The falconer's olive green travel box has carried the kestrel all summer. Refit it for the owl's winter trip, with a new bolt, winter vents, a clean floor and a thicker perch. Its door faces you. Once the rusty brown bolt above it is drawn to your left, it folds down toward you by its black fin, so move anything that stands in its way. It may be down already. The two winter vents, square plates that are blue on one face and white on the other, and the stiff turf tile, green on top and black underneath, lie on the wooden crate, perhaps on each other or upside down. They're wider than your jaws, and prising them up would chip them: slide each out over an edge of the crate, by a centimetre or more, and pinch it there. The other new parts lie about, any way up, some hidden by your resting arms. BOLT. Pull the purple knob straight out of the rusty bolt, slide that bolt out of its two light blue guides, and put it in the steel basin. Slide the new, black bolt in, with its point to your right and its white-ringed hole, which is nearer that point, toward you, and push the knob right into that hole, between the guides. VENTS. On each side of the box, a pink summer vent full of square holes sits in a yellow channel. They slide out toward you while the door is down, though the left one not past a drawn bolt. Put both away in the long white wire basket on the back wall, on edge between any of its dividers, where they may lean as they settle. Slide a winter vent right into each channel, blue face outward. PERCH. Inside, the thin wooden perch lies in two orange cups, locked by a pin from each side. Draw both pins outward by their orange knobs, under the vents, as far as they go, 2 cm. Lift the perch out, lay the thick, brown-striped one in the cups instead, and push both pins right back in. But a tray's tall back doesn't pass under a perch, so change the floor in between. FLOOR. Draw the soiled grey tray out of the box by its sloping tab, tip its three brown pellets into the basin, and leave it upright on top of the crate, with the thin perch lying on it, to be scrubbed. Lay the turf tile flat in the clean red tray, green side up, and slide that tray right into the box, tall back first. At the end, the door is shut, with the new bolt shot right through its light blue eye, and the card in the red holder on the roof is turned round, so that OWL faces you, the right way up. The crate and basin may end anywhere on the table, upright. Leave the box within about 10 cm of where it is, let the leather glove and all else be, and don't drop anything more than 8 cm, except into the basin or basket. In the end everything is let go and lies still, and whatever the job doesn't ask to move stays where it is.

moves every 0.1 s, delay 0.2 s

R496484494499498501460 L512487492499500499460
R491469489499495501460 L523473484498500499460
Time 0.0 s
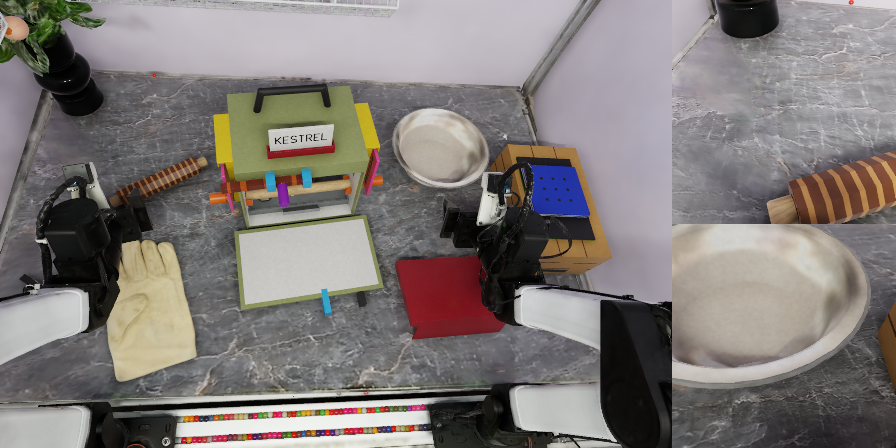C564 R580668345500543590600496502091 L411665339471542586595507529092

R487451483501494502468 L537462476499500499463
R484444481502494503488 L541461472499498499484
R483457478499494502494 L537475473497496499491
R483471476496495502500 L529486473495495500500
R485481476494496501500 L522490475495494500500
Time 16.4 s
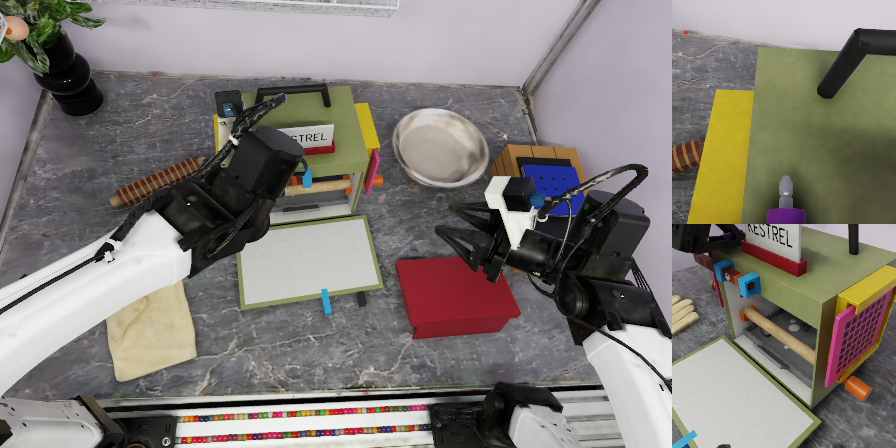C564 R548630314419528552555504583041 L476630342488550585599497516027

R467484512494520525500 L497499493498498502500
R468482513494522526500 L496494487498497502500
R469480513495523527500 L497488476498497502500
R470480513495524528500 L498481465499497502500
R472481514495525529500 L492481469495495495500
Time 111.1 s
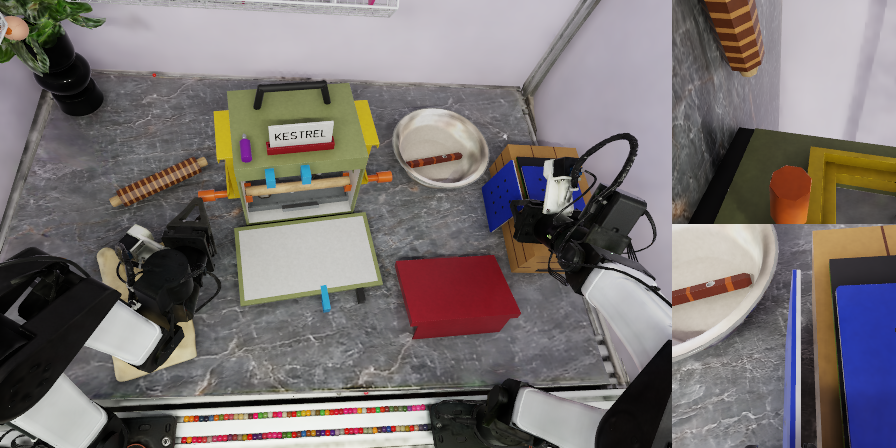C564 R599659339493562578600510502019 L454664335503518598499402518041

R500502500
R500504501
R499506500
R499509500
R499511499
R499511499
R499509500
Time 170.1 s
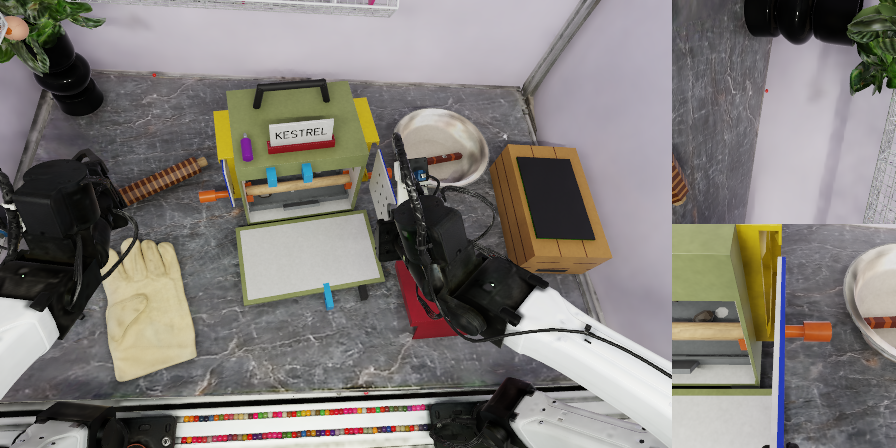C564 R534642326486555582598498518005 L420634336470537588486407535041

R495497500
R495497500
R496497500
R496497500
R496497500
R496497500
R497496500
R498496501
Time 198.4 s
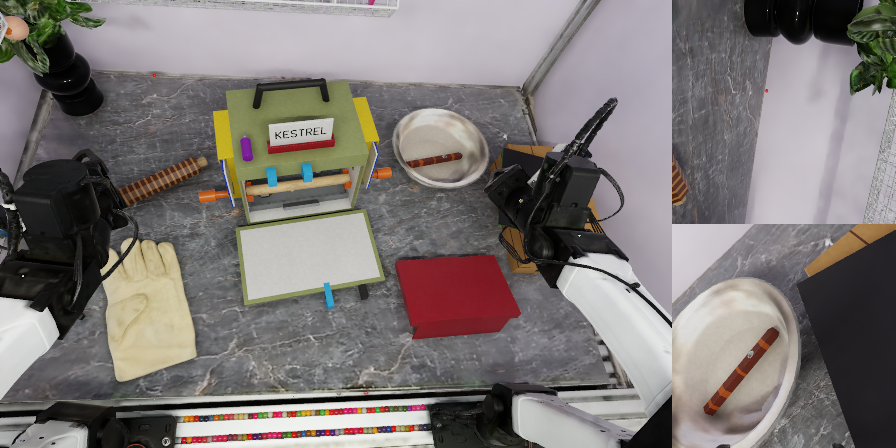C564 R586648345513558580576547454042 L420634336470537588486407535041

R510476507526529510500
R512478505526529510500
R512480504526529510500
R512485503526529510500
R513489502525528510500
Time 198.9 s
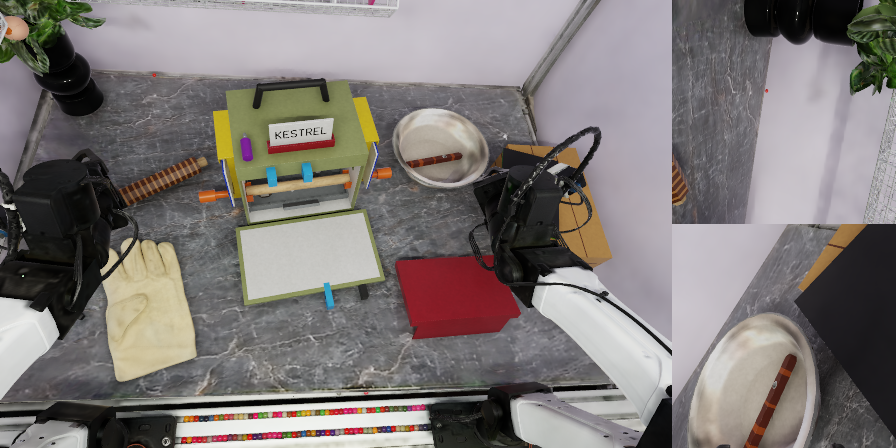C564 R583647345528545585554565447042 L420634336470537588486407535041

R513491501525528510500
R514490500526528510500
R513492499526528510500
R514494498526528510500
R515497497526528510500
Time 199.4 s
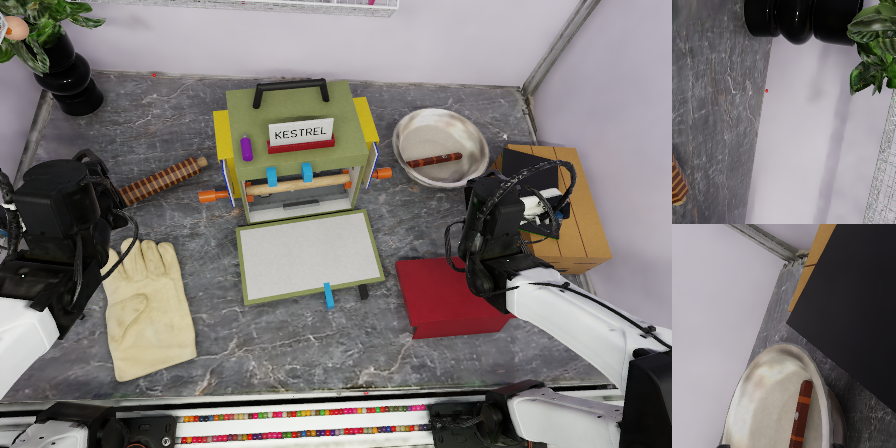C564 R583649346544534583534580450042 L420634336470537588486407535041

R515498496527528509500
R514501496527528509500
R514503495527527508500
R513503496526526507500
R512501498524523505500
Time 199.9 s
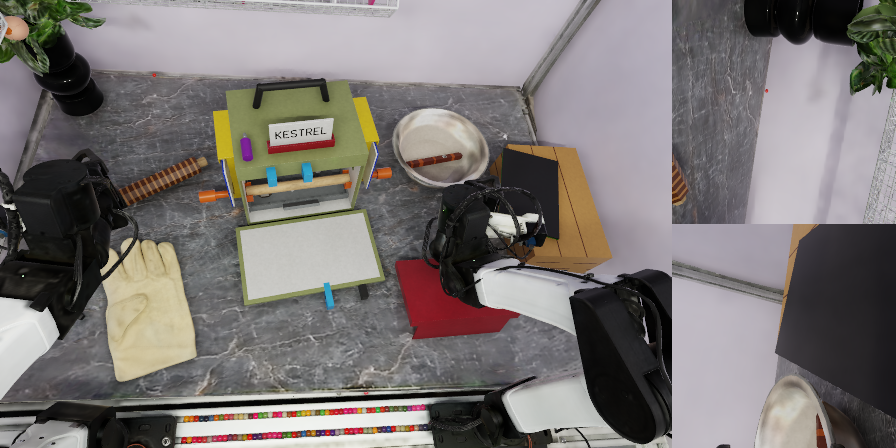C564 R584653346561522576512592463042 L420634336470537588486407535041

R510497500521520504500
R508496500519517503500
R507496500516515502500
R506499500513513502500
R506500500511513501500
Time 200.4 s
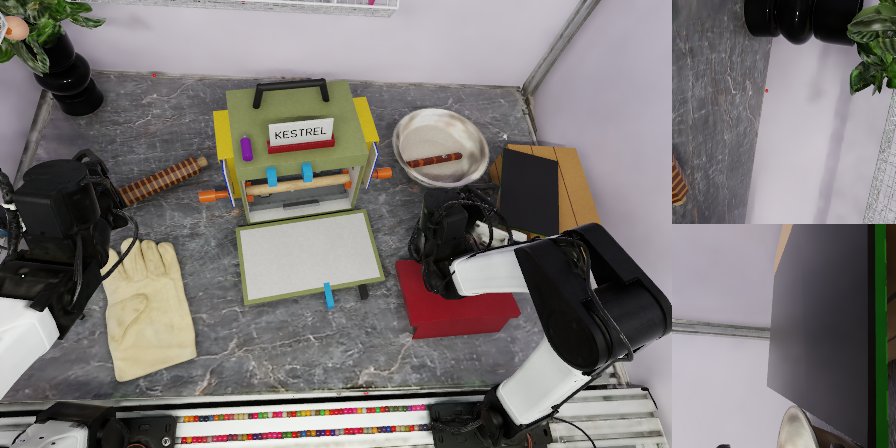C564 R586659347575513565500598481042 L420634336470537588486407535041

R506501499511512501500
R505502499509511500500
R505501498507509500500
R504498498506508500500
R504496498505507500500
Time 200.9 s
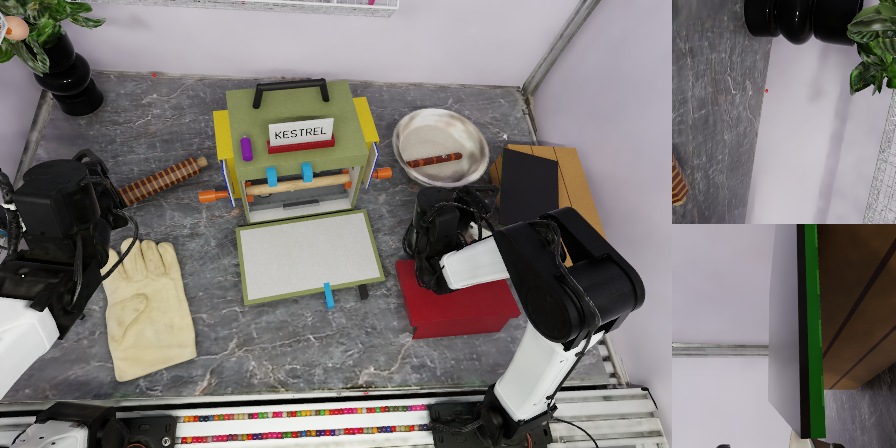C564 R587661347580509559496599490042 L420634336470537588486407535041

R503497498504506499500
R503498498502506499500
R503498499502505498500
R503499499501504498500
R502501498500503499500
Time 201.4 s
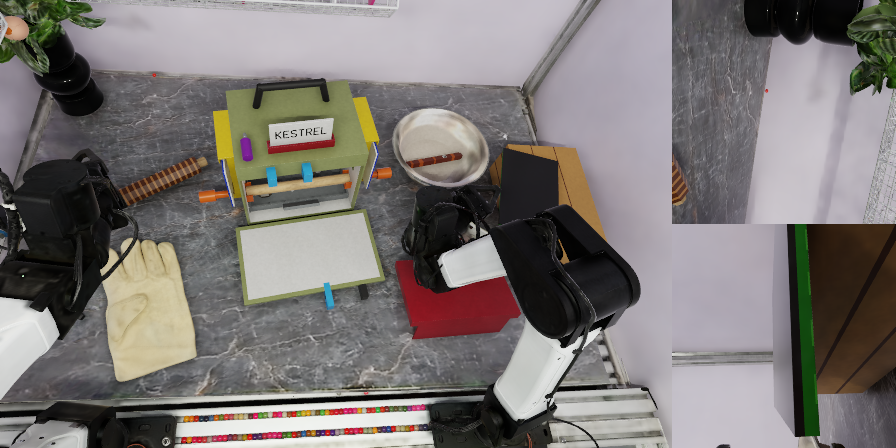C564 R588660347582508557495600494042 L420634336470537588486407535041

R501499499
hold
hold
hold
hold
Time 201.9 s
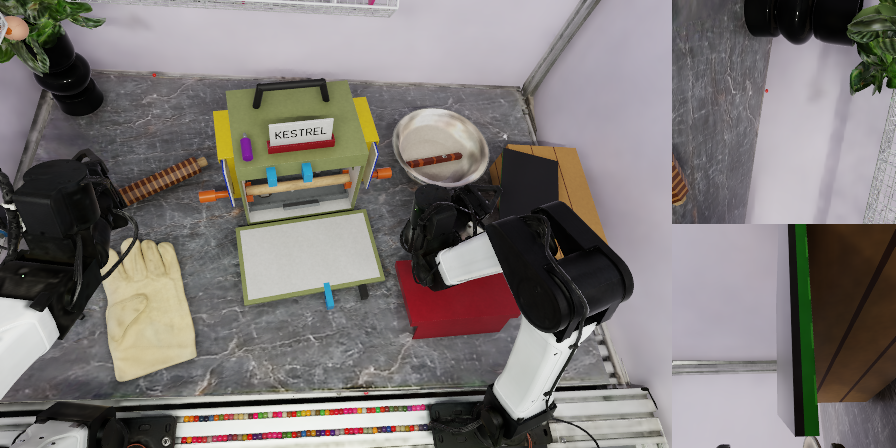C564 R588660347584506554496600495042 L420634336470537588486407535041

hold
hold
hold
R500498501
R500498501
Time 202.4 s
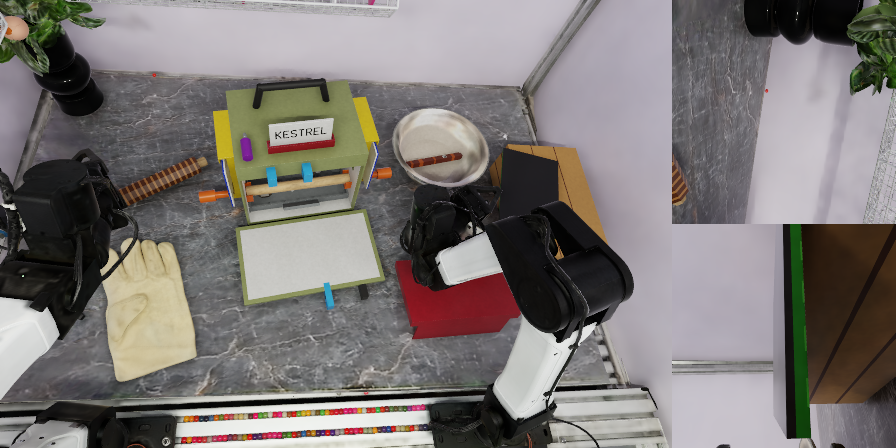C564 R588661347584506554496600494042 L420634336470537588486407535041

R504498501501501500500
R509497501501504500500
R512497501501505500500
R513497501501507499500
R512499499500506499500
R511501498500506499500
R511503498499506499500
R511503498498506499500
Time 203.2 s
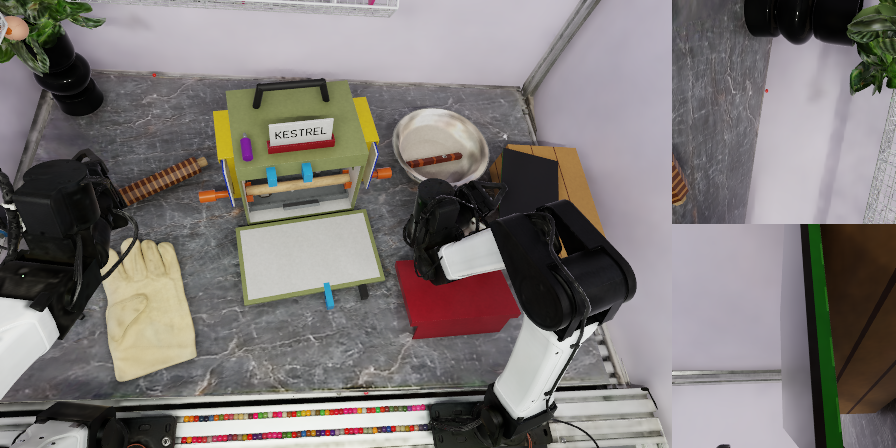C564 R590659348586506551495600497042 L420634336470537588486407535041

R512504499498506499500
R512505498498507498500
R511505498498506498500
R508506498498505498500
R506508498497503499500
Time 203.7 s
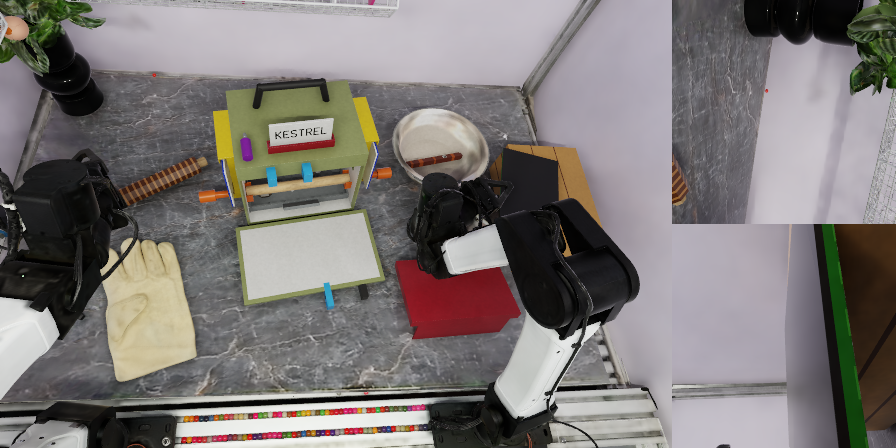C564 R593658349589505546495600498042 L420634336470537588486407535041

R505508498497503499500
R505508498497502499500
R505507498497502499500
R504507498498502499500
R502506498
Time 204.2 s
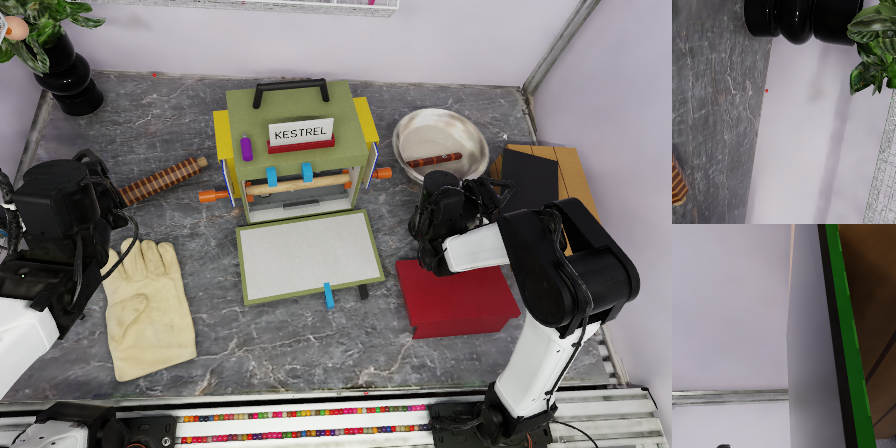C564 R594658348589505544495600498042 L420634336470537588486407535041

R500503499
hold
hold
hold
R500499501500500500460
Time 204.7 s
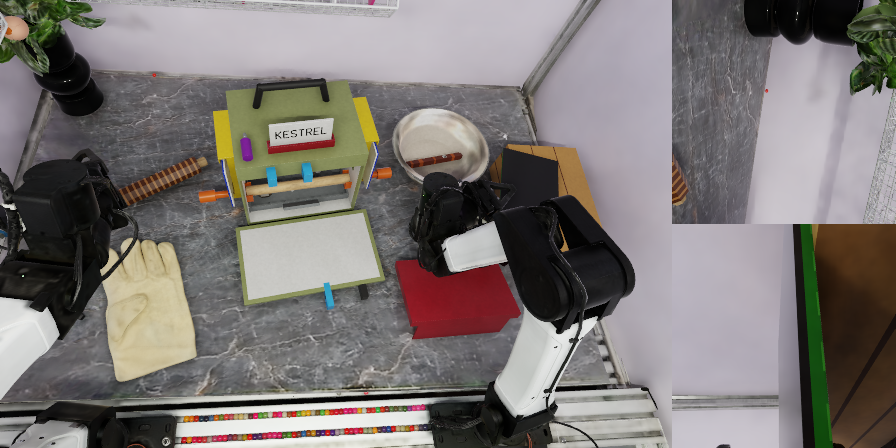C564 R595660348590505543496600496042 L420634336470537588486407535041

R500499501500500500460
R500499501500500500482
hold
hold
hold
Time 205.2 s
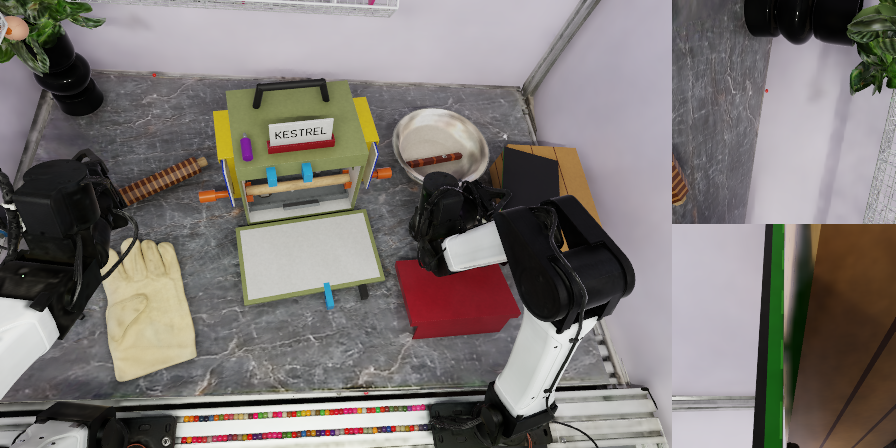C564 R595660348590505543496600497005 L420634336470537588486407535041

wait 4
R498491500 L514503495501506500500
R496482500499499500497 L528505489501511499500
R494474500 L541507484502516499500
R496475500 L532504488502513499500
R496472501497497499497 L532503488502512498500
R495472500492496497497 L534503487503513498500
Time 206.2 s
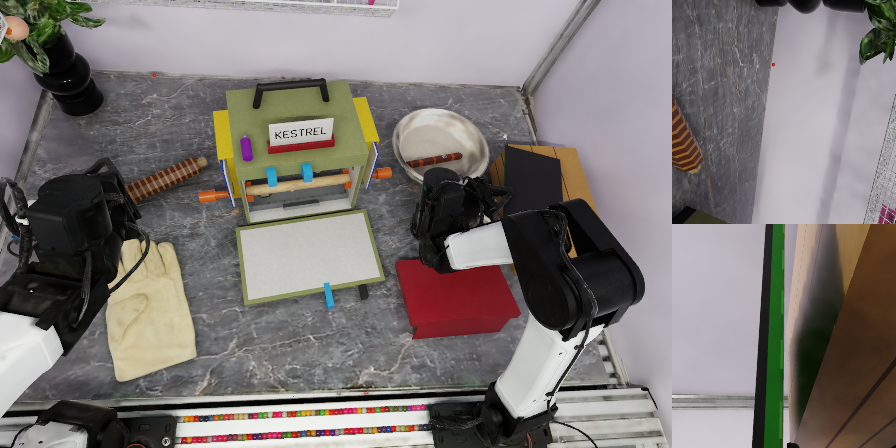C564 R595658348591505542497600493005 L427636333477537590488407535041

R494467500488494495497 L543503484504515497500
R494473501491495496497 L530501488503511497500
R493474502489494496497 L529500488503510497500
R493475503486493495497 L532501486503510497500
R493471503485492495497 L538503483503512497500
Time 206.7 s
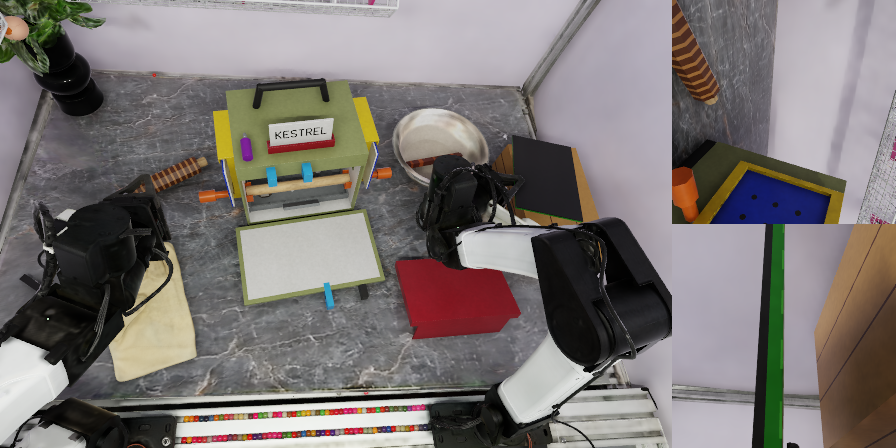C564 R595647348590505544501599485005 L442637328495535593493407535041

R494468503486492495497 L539503482503512497500
R495471503485492494497 L536502483503511497500
R496474503484492494497 L538501483503512497500
R496482502488494495497 L525499489503508498500
R497481502488494495497 L525499489503507497500
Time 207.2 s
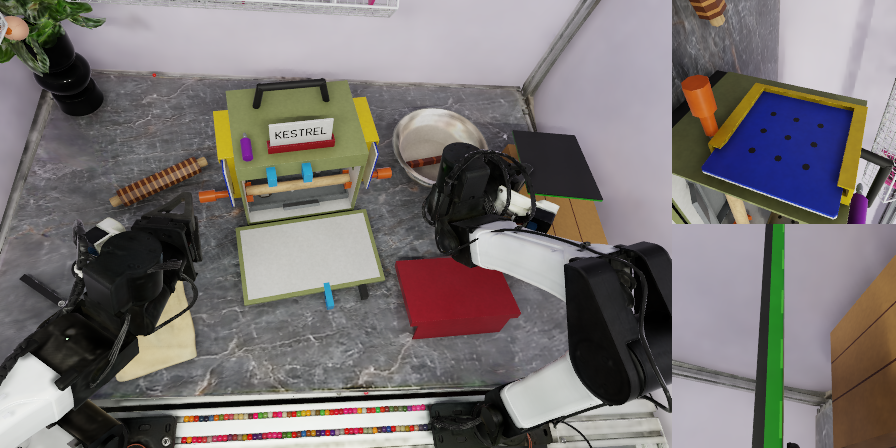C564 R594639348588507547509595470005 L457639322512534593498406534041

R497481502488493495497 L528500487503508497500
R498477502487492494497 L538502483503512497500
R498478502492494496497 L527503488502508498500
R498478503492494496497 L527504489502508498500
R498480503490493495497 L530503488502509498500
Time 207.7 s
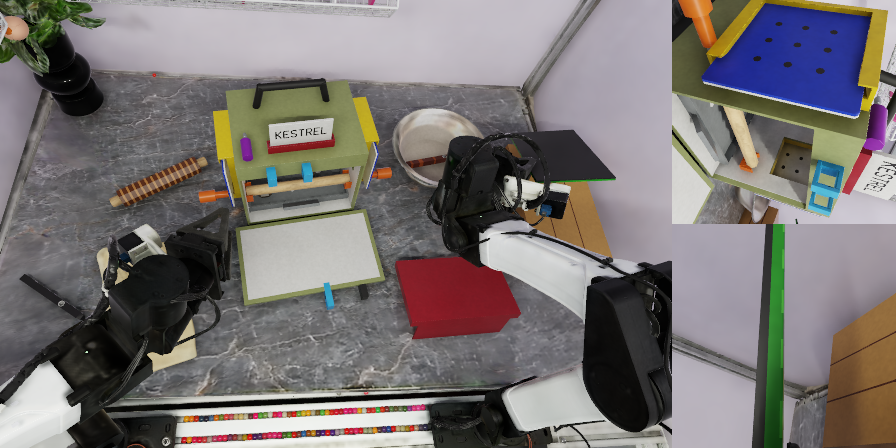C564 R594634348585510552520585452005 L472639315530531590502405532041

R499478502489492494497 L538505483502513498500
R499479501492494496497 L529504487502510498500
R499478502492494496497 L529503487502511498500
R499479503491493495497 L533502485503512498500
R500478502490492494497 L541504481503516498500
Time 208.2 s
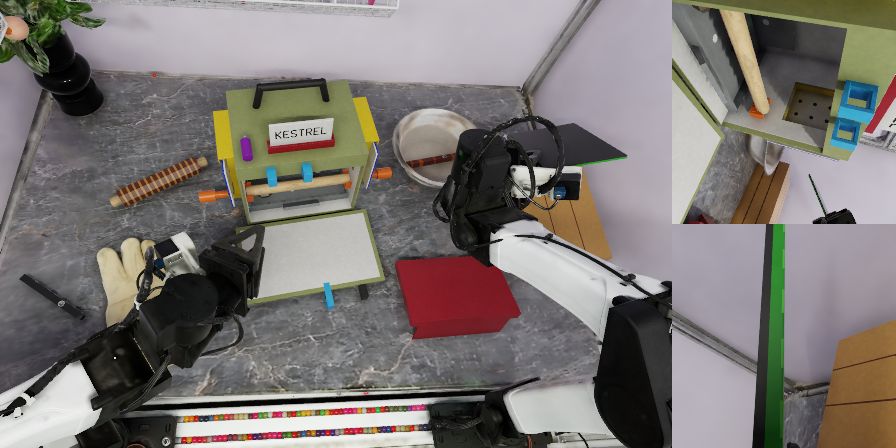C564 R594630349582511556529576441005 L484641310542529586505405530041

R500481501493494495497 L533503485503513498500
R499479501493494495497 L532501486503513498500
R498479502492493494497 L535500484503514497500
R499477502491492494497 L543502480503517497500
R500479501495494496497 L534499484503514497500
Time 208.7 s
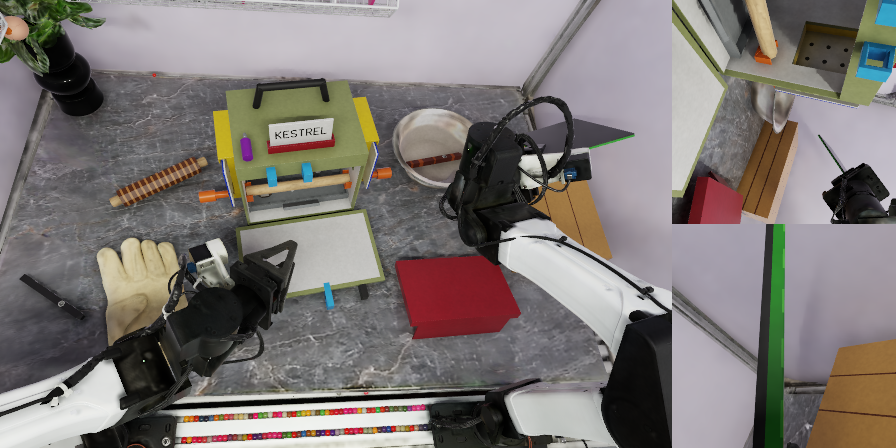C564 R594627349580513558538565434005 L495643305554528579508404528041

R500479501494493495497 L535495485504515496500
R499480501492493494497 L539492485505516494500
R499479502491492493497 L546494482504519495500
R499476502491491492497 L549496479504521494500
R500476502490490491497 L549494479505522493500
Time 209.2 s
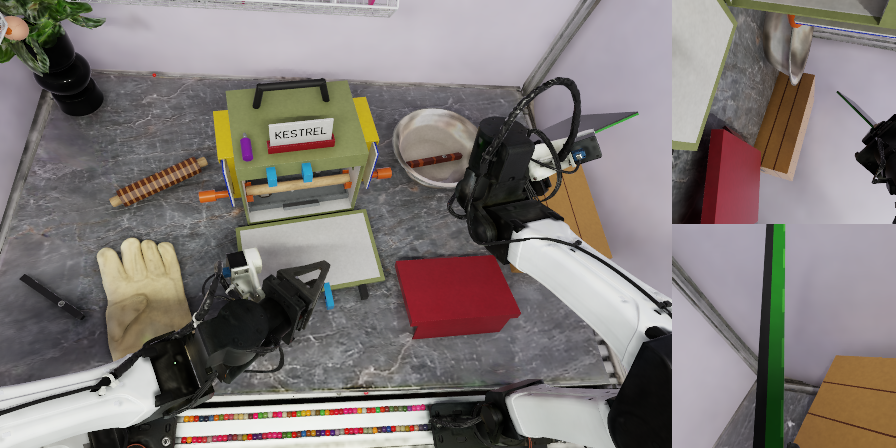C564 R594624349577516562549548427005 L509648299568528568514404526041

R500478501491491492497 L543494481505520493500
R499477502490490490497 L543497482505522493500
R498476502489489489497 L544498482506524492500
R498479502492491492497 L536496485505519493500
R499477502492490491497 L534500485505521493500
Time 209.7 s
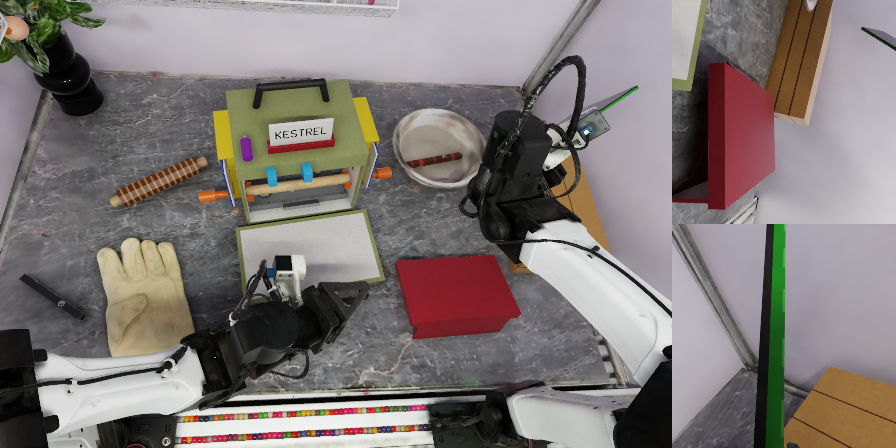C564 R595622349574518565559530425005 L523652293581527552518404522041

R499477502491489489497 L534501485506523492500
R500477502489487487497 L532514489505521493500
R499476502490487487497 L524521493503516495500
R497478502493489490497 L515513495503511495500
R496478502494489490497 L512507497503507495500
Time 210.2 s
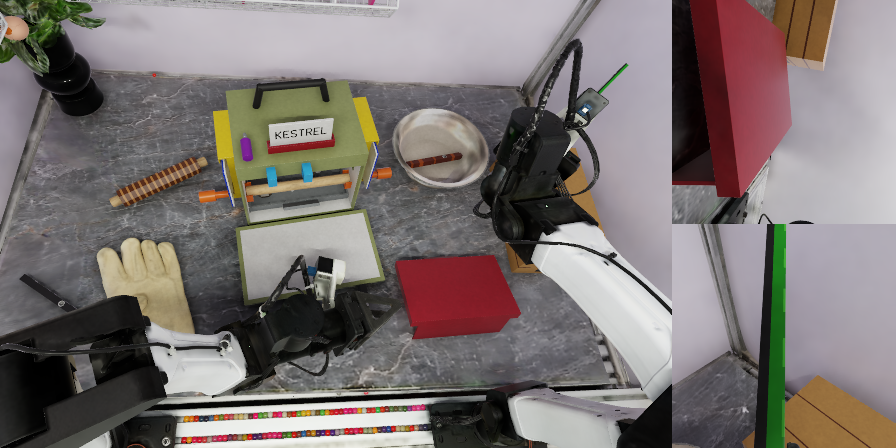C564 R597619349568521570571503430005 L537661288593524530520403516041

R497478502496490491497 L510503499503504494500
R498478501497491491497 L509506500503503495500
R498477501500492493497 L506507500502502497500
R497477501498490491497 L505501500502502497500
R498477501495489489497 L505495500503502496500
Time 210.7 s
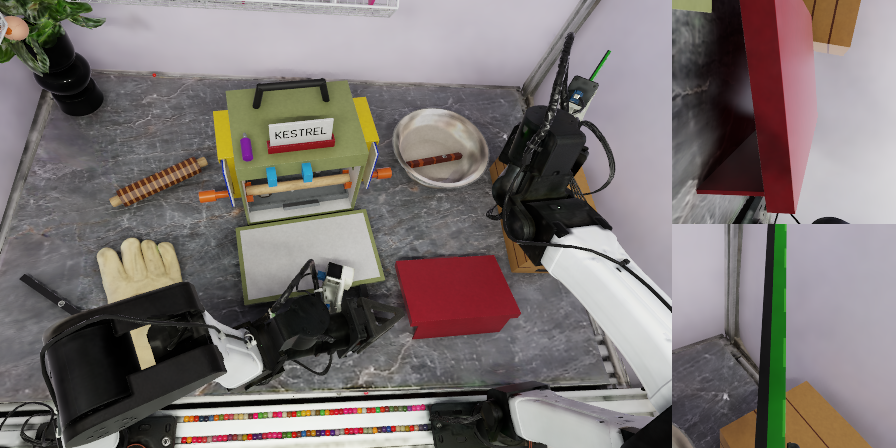C564 R597618350564523574577482439005 L539669287594523524520403515041

R498477501493487486497 L505494500503502496500
R498477501492486484497 L504496500502502497500
R497476502492485483497 L503498499
R497476502493484482497 L503498499
R496477503493484482497 L503498499
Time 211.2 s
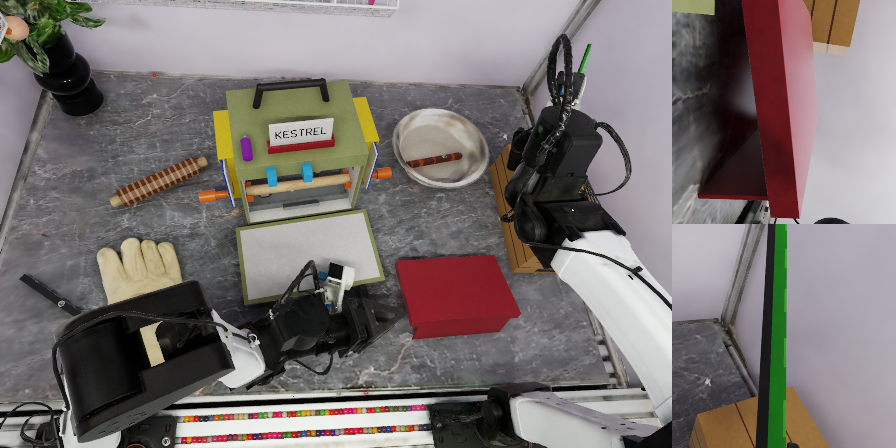C564 R599617349559525577579460453005 L540668288595521524519403514041

R496477502493484482497 L502499499
R495478502493483481497
R495478502493483481497
R495477502495483480497
R494477502495483480497
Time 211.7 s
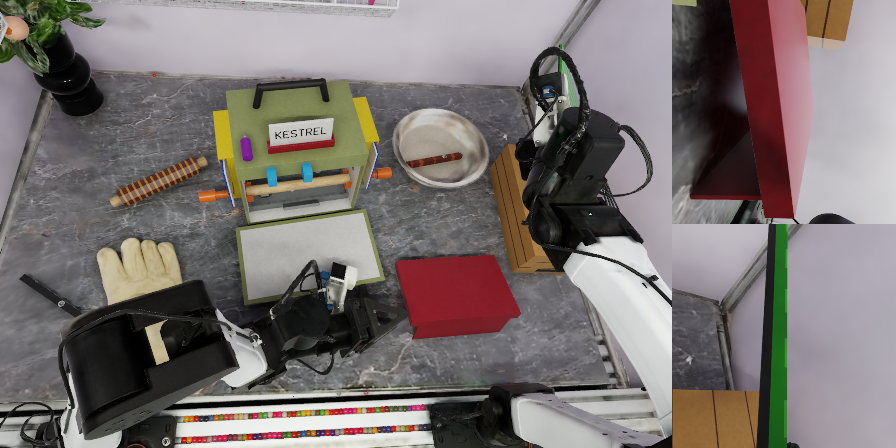C564 R600616350551527582572435476005 L541668287595520523517402512041

R494477503496483480497
R494478502496483479497
R495478502497483479497
R494478502497482479497
R494479502497482478497
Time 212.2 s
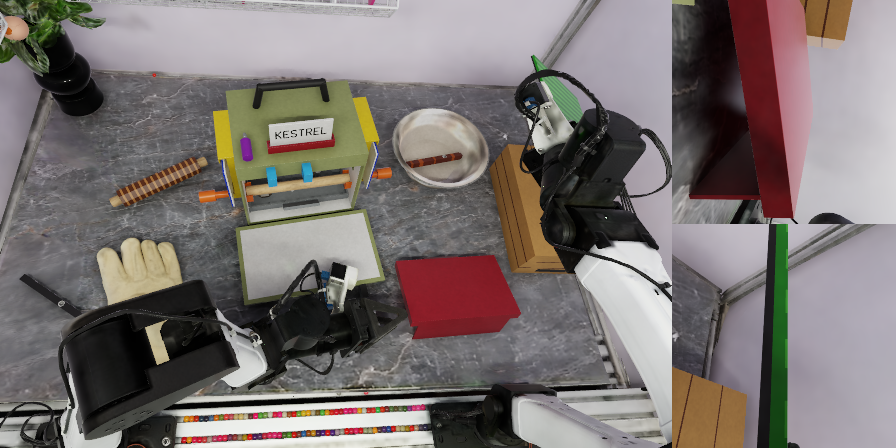C564 R601616350544529585558418498005 L541668287595519523517402512041

R493480502497482478497
R493480502498482478497
R493479501498482478497
R493478501498482478497
R493478501498482478497
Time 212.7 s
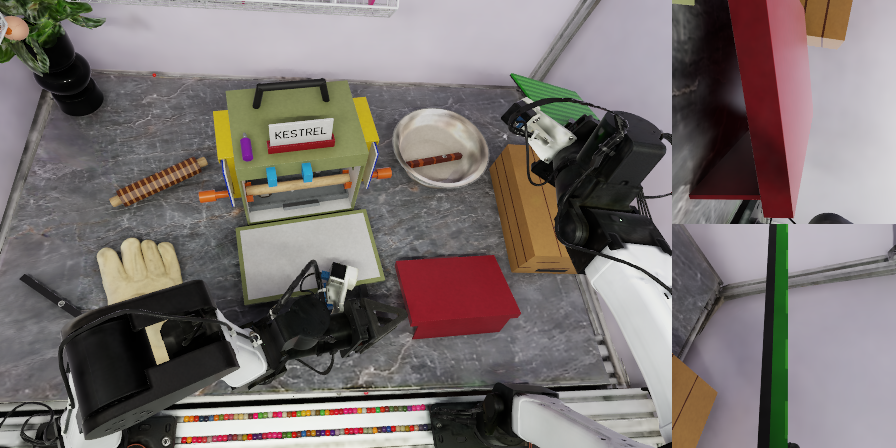C564 R602615351535530589530407520005 L541668287595519523517402512041

R492477501501485484497
R492474502505489490497
R491473502507493495497
R492473501509495498497
R494473501509496499497
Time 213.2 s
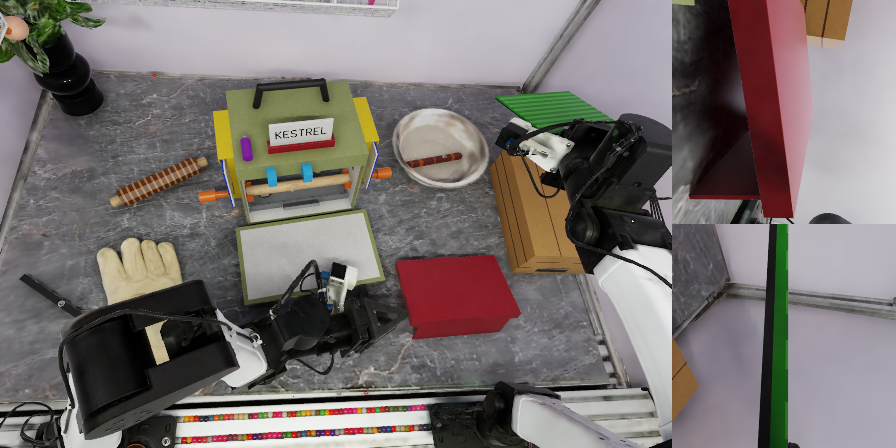C564 R603616351528533590507406533005 L541668287595519523517402512041

R494473501510497500497
R495474501509497500497
R497479502508498500497
R498486502505499501497
R499495502
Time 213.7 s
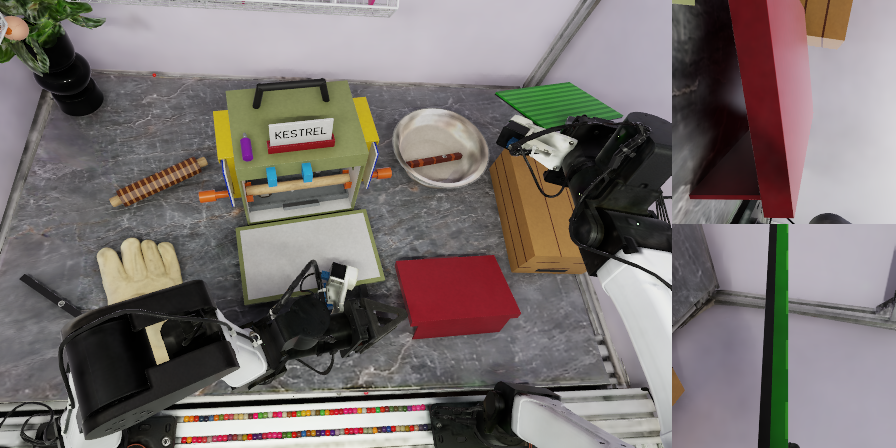C564 R601612351525529592505404529005 L541668287595519523517402512041

hold
R501502500
R501502500
R501503500
R500503500
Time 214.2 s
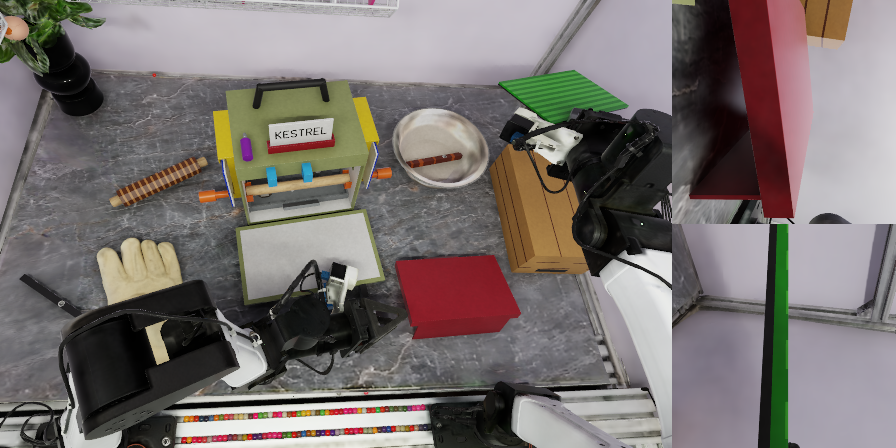C564 R601609352524526594505403525005 L541668287595519523517402512041

R500503500
R500502500
R501503500
R500502500
R500502500
R500502500
R501502500
R501502500
R500502500
R500502500
R500502500 L502501502
R501502500 L504502504500499499500
R500502500 L505502504
R500502500 L505502504
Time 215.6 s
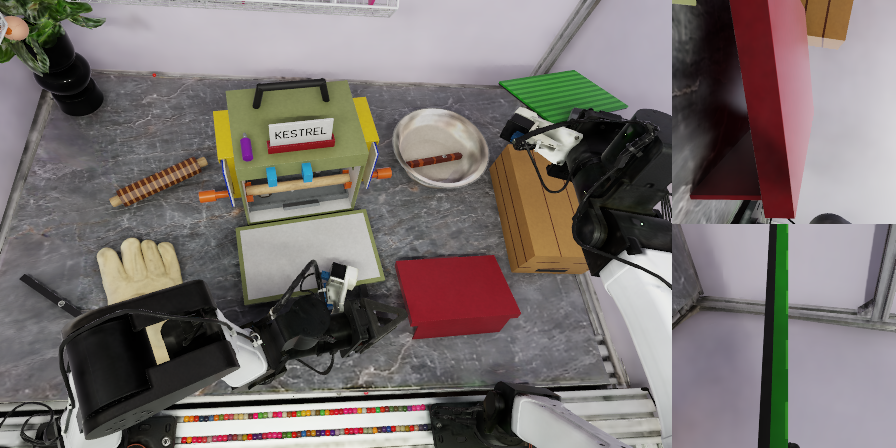C564 R601609352524526594506403525005 L541668287595519523517402512041

R500502500 L506499504
R501502500 L506497504501499497500
L507497505501499497500
L507497505501499496500
L507495505501499496500
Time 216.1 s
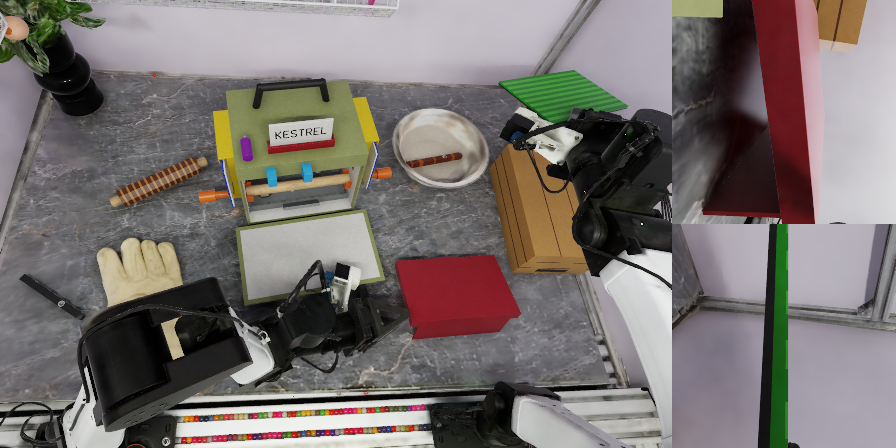C564 R601609352524526594506403525005 L543671288595521522519403513041

L507495504501499497500
L507496504
L507497504
L507498504
L508496504
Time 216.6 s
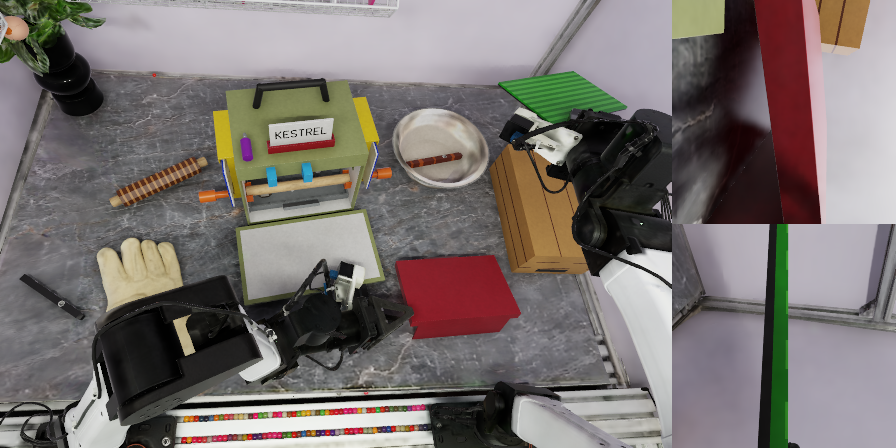C564 R601609352524526594506403525005 L545672289595520523518402513041

L508493504501499497500
L508494503
L508496502
L507497501
L506498500
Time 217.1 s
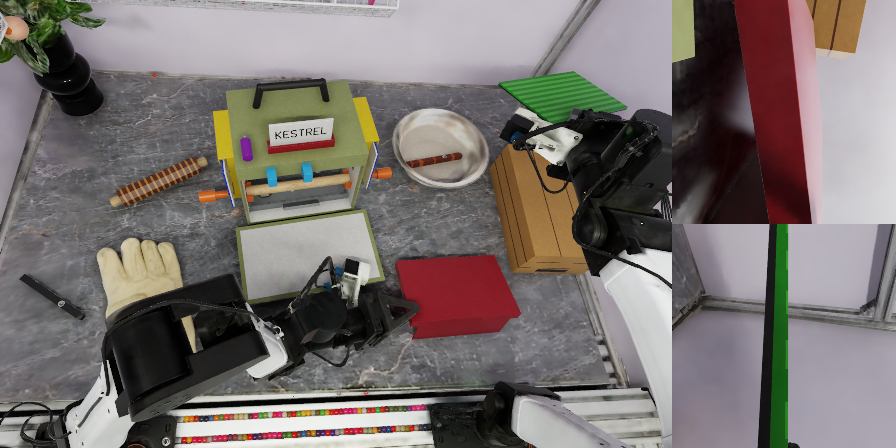C564 R601609352524526593506403526005 L547672291595519524516402512041

L503500499
L502501498
L502501498
L502500497
L502500498
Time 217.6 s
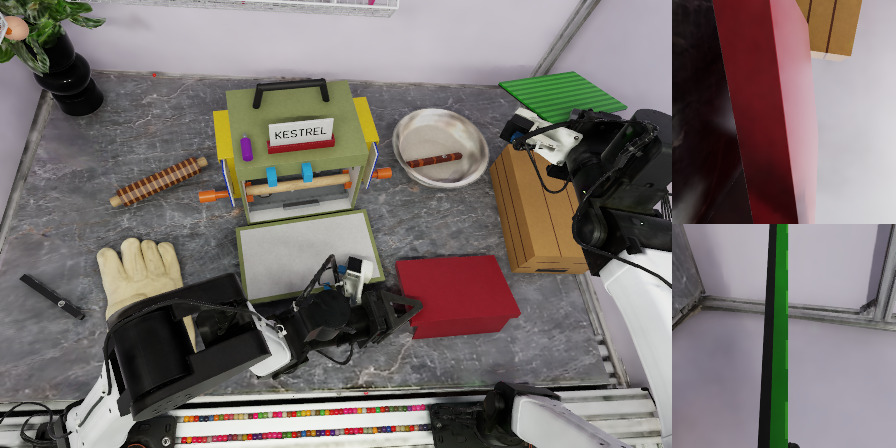C564 R601609352524526593506403526005 L549671292595518524516402511041

hold
hold
hold
hold
L499500500500500500460
L499500500500500500460
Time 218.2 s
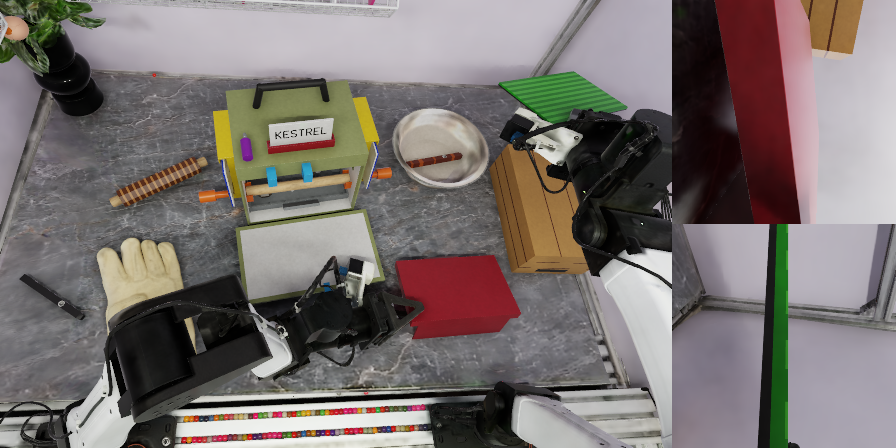C564 R601609352524526593506403526005 L549671291595518524516402512041

L499500500500500500481
L497508500500500503484
L497508499500500503484
L497508499500500503484
L497508499500500503490
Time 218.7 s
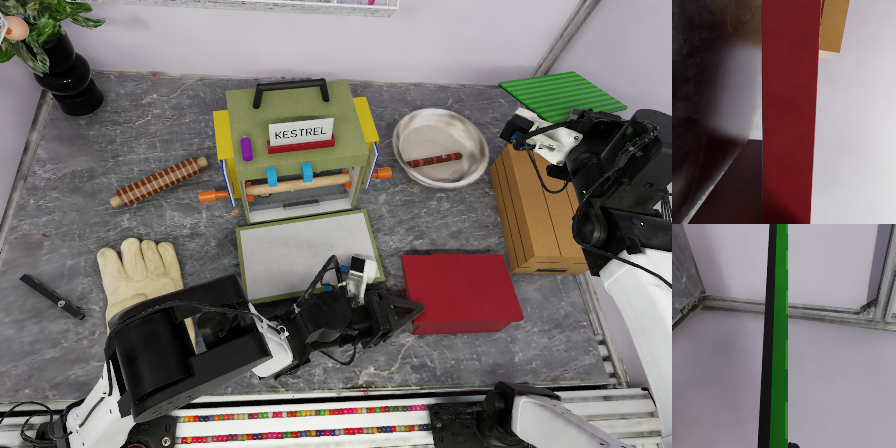C564 R601609352524526593506403526005 L550669291596515524513401512017

L497508499500500503490
L497508499
L497508499500500503490
L497508499
L497508499
L498507500
L498507500
L498507500499500503490
L498507500499500503490
L498506500
L499506500
L499505499
L499505499
L499505499
L499505500
L499505499
L499505499
L499505499
L499505500
L499505500
L499505499
L499500499499500503490
L499494499498500504490
L499486502499499503490
L499480503
